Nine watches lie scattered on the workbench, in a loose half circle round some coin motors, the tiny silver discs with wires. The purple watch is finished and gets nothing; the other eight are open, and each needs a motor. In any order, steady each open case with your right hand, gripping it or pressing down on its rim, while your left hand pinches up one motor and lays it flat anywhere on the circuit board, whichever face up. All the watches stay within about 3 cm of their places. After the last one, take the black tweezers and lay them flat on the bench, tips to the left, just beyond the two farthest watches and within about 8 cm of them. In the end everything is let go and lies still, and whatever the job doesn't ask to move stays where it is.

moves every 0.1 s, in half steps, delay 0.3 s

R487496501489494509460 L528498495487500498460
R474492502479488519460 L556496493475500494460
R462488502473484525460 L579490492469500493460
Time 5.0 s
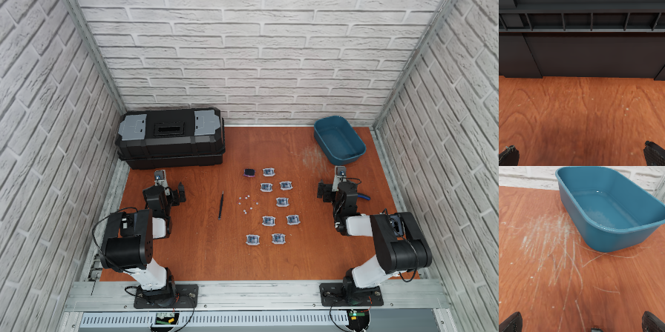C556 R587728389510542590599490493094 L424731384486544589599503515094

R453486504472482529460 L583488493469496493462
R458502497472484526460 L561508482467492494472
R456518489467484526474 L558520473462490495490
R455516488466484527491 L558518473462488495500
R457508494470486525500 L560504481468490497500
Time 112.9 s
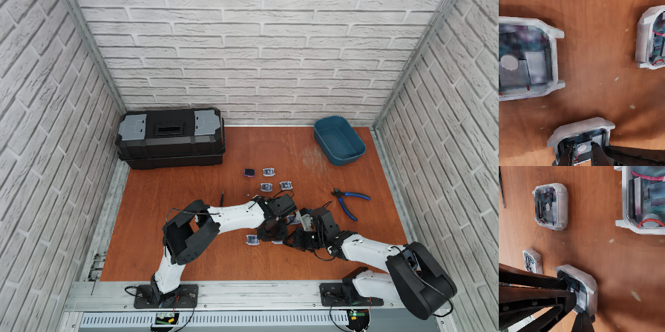C556 R535742332428567517568573499000 L530742335528596499596472497012

R502496497501502498500 L497504500499498502500
R498472506511502505500 L504474505503498495500
R496442509515502506500 L505446506506498492500
R495420511518502510500 L509418509507498490500
R484434506509502504500 L493418531507498497506
R473452503 L478430555505498506506
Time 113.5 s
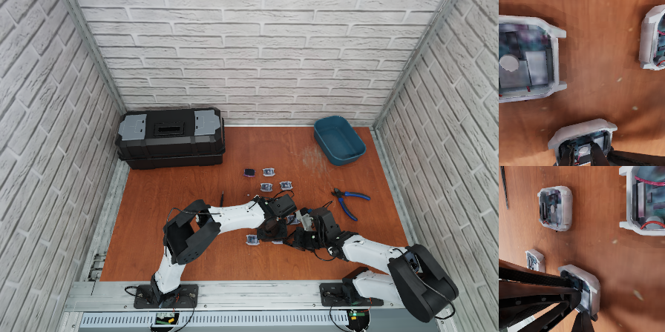C556 R535740332427566519567574501000 L530742335528596499596472497011

R462478498494504498500 L459460572502500514500
R458488497491504499500 L454476583502500514500
R461492504494508498500 L449500572500502517500
R458486514499510502500 L442520565497504522500
R453482518502510504500 L441524566496504524500
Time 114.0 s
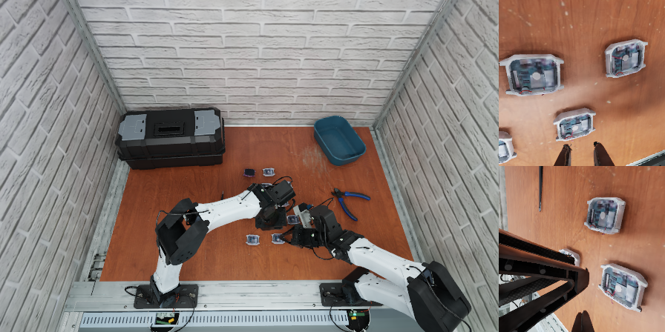C556 R530731331425563520565576505000 L528728345530595504595470497017

R452480520504510505500 L446518570498504523500
R451480522505510506500 L445516574499502522500
R449482520504510508500 L442516572499504522500
R451482522504510508500 L443520567499502522500
R450484519504510508500 L444524566498502523500
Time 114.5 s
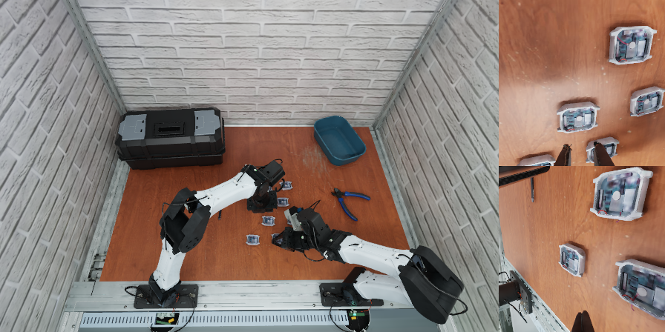C556 R524733329427566518567574502000 L520730358522598503598478498017

R453484521504510508500 L449526559499502522500
R456484521504508508500 L454526551498504520500
R462484520505508506500 L457524543497502518500
R469482520507506507500 L467520530497502515500
R473484518505506506500 L471522524498502513500
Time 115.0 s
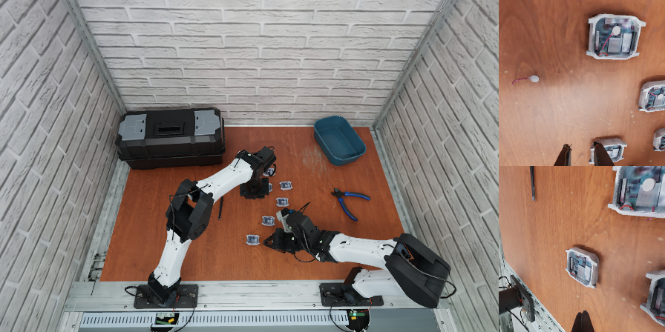C556 R517735329427566519567574500000 L512732372514599504599487497017

R477486518505506506500 L475522519498502513500
R477488516505506506500 L477524518499500512500
R478488514505504506500 L478524521499498512500
R481488513504504505500 L478522521499498512500
R481490513504504505500 L479522522499498512500
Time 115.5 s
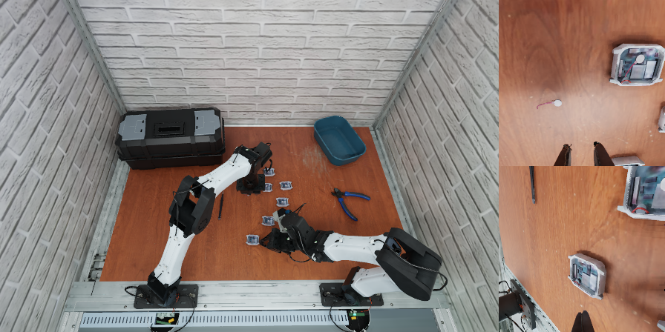C556 R513736329427566520567574499000 L508735377509600504600492496017

R481490513504504505500 L479522519499498512500
R482488512504504505500 L480520515499498509500
R484486513504504505500 L483516510499498509500
R486484512504504505500 L484514508497498508500
R486484512504504505500 L487512508497500508500
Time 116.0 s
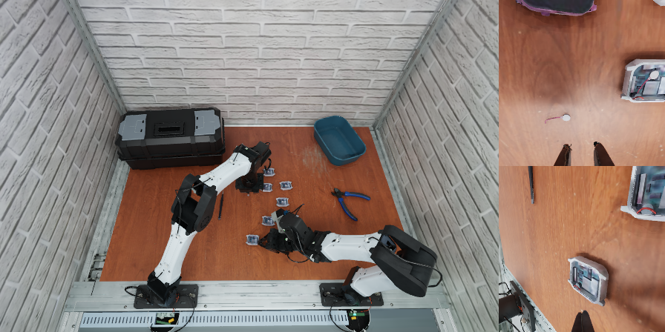C556 R512737329427565520566575499000 L506737379506600504600494496017

R488486511505504503500 L488512506498500506500
R488486511505504503500 L488512506498498506500
R488486511 L487512505498498506500
R489486512 L487512505498498506500
R489486512 L487512505498498506500
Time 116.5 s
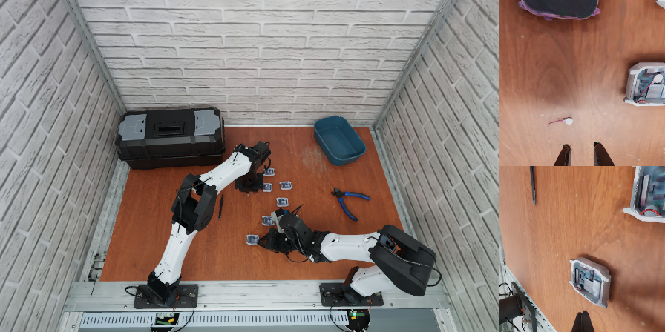C556 R512737330427565521566575499000 L506737380506600504600495495017

R489488512 L487512505498498506500
R489488512 L487512505498498506500
R490488510 L488512504498498506500
R490488510 L492510501
R490488510 L497504500
R490488510
R490488510
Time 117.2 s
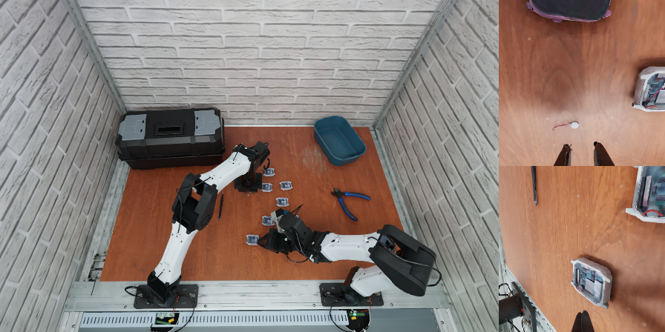C556 R512737330426564521566575499000 L504739380503600503600497496017

R490488510
R489488509
R490490508
R494494505
R498498503
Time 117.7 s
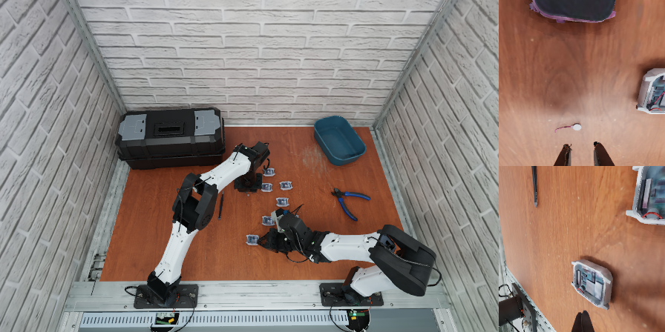C556 R511736330426564522565576499000 L504739381503600504600497496017

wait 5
R496498502 L500500507
R494498501 L499500512
R496500499 L499500509
L495500504
L493500500
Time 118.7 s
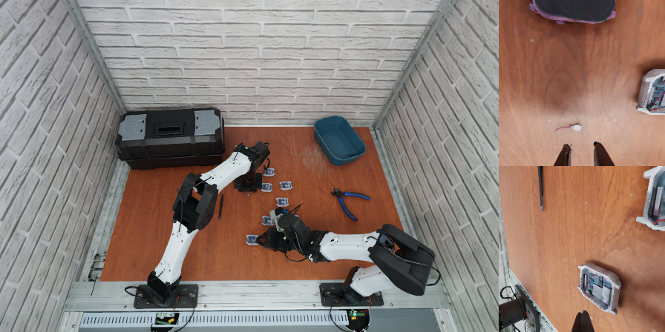C556 R510736331426563523565576499000 L504739381503600504600497496017

L494500501
L494500501
L494500501
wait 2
R502512497495500497500 L496512499496500502500
R505524496493500493500 L494524498495500504500
R506532495491500491500 L493532495494500505500
R506530495494500491500 L493534493494500505500
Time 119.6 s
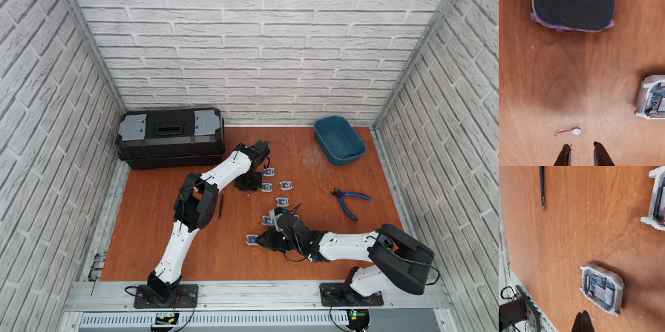C556 R510736331426563523565576499000 L504739382503600503600497496017

R506524495495500494500 L495528494494500505500
R505516496496500495500 L495526494495500504500
R505514496 L495526494495500504500
R506514495496500495500 L495524494495500504500
R508516496496500495500 L495528494494500505500
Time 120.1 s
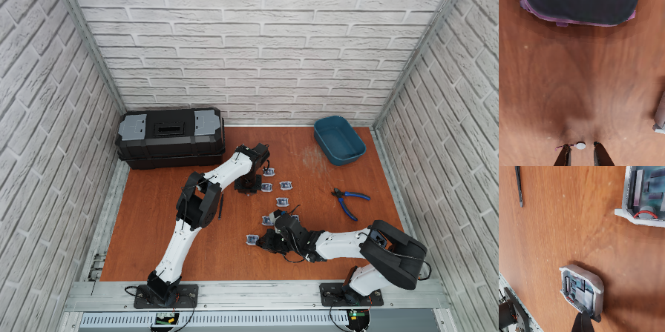C556 R511741330429568521569573496000 L503744381500600500600500496017

R512520494495500494500 L493534493492500504500
R513524492493500493500 L492540490491500506500
R516528492494500491500 L491548489491500506500
R517528490494500491500 L491548489491500506495
R517528490492500490500 L491546489491500506495
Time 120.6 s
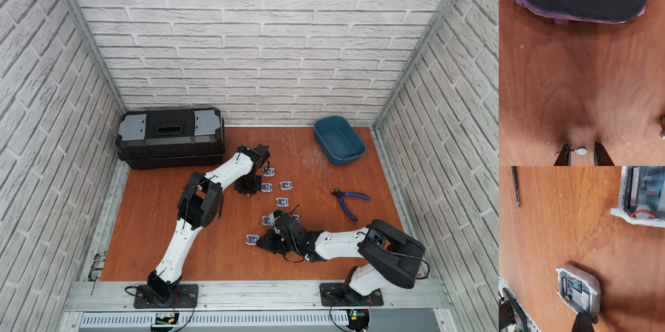C556 R511742330429568520569573496000 L503745381499600499600501496017

R519528491492500490500 L489546488491500506495
R519528491492500490500 L488546489491500509495
R519528491492500490500 L486546488491500509495
R519528491492500490500 L488546486491500509495
R519528491492500490500 L488546486491500509495
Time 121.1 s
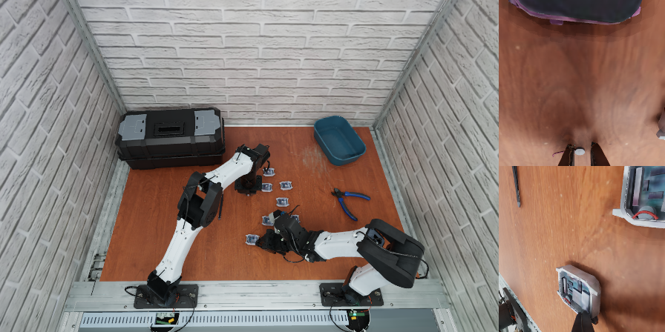C556 R510742330429568520568573496000 L504745381500600499600500496008

R519528491492500490500 L488546486491500509495
R519528491492500490500 L488546486491500509495
R519528491492500490500 L490518493498500503507
R519528491492500490500 L496488499503500500500
R519528491492500490500 L496474502507500497500
R517528490492500490500 L498446503508500496500
